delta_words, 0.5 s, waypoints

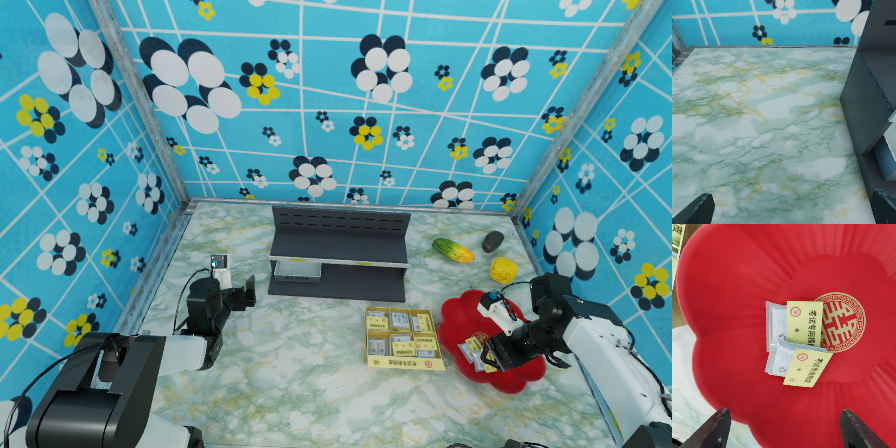R 378 703 262, -15 98 13, 91 9 39, 66. L -244 715 448, 1 40 92, 100 -1 -1, 93. Camera 797, 2 74 67, 100 -3 0

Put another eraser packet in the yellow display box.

R right 14 down 14 near 4 tipaway 1 cw 13 tipleft 3 open 1 L right 0
